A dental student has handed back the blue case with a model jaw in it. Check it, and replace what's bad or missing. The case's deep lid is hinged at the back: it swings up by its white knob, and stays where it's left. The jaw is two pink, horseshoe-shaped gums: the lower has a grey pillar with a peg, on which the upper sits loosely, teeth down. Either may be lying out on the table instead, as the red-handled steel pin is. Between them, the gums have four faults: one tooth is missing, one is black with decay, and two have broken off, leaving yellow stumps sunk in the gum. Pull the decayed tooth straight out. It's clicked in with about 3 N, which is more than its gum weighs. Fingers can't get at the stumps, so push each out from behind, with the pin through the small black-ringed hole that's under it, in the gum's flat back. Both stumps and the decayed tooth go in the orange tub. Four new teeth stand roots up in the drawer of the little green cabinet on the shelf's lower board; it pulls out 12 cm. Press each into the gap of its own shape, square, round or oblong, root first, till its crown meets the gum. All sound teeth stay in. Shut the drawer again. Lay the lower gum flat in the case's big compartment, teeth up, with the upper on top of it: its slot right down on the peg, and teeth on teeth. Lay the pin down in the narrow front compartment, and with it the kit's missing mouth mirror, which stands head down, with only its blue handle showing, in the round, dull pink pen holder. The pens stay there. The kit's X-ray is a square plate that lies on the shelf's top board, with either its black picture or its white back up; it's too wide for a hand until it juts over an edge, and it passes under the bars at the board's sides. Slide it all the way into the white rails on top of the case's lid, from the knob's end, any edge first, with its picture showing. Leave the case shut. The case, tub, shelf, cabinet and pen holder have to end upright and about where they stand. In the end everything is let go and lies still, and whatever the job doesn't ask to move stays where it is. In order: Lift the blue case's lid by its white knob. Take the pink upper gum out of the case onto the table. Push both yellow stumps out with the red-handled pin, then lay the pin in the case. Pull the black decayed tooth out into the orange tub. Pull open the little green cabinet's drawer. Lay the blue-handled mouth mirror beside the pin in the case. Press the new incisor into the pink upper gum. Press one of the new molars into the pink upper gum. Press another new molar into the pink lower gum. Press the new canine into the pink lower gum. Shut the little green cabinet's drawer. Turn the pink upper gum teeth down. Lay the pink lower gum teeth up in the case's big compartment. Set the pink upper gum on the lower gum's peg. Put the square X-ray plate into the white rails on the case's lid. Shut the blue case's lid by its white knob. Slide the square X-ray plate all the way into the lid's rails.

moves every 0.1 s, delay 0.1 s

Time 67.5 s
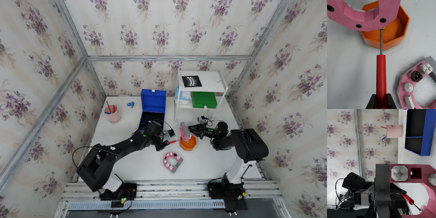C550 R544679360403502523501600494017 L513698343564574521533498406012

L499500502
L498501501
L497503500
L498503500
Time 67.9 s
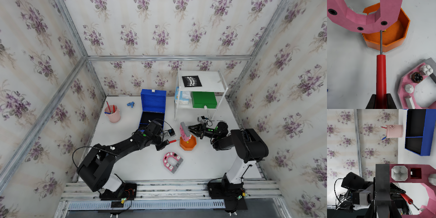C550 R544679360403502523501600494017 L513698343564574521533499406012

L498502500
hold
hold
hold
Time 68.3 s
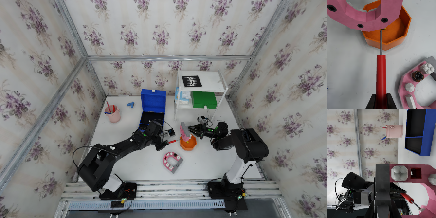C550 R544679360403502523501600494017 L513698343563575521534499406012

hold
L503500500
L507501499500501500490
L509501499
L508500500
L508498503
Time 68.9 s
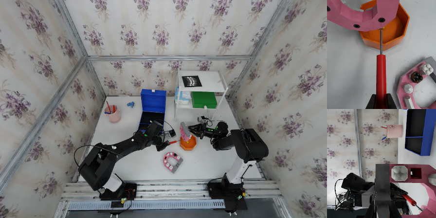C550 R544679360403502523501600494017 L514699342562576520532498405012

L509497505
L509497505
L507497504
L505497503
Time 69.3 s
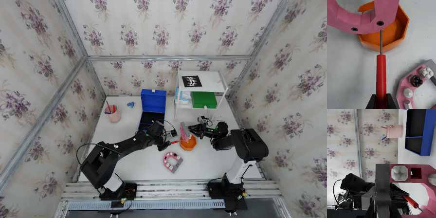C550 R544679360403502523501600494017 L516699343562576520532498405012

L504496503
L504497503
L503497503
L503497503
L503497503
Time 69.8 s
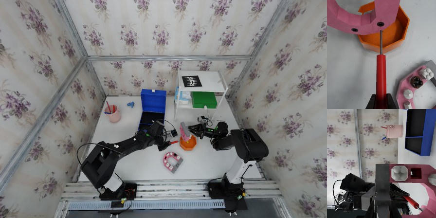C550 R544679360403502523501600494017 L516699343562576520533498406012

L502497502
L502498501
hold
hold
